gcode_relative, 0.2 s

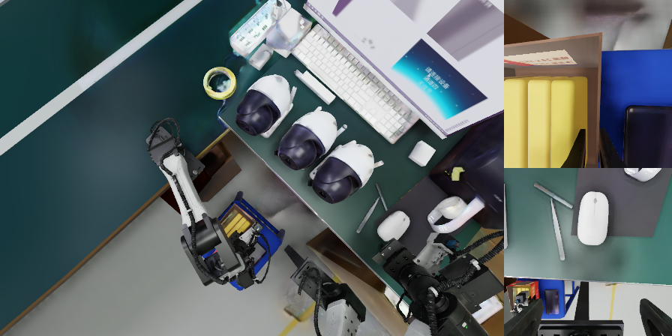R 184 -333 151, 29 -1 -96, -1 -100 1, 93. L -69 -36 -262, 33 9 -94, -1 -100 -10, 13. Camera 37 17 803, 11 10 -99, 67 -74 0

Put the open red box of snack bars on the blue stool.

T1 G91 G1 X0.0 Y0.0 Z0.0 A0.0 B0.0 C0.0 S93.7
T2 G91 G1 X-0.1 Y1.4 Z34.5 A-1.6 B0.5 C-0.1 S12.9
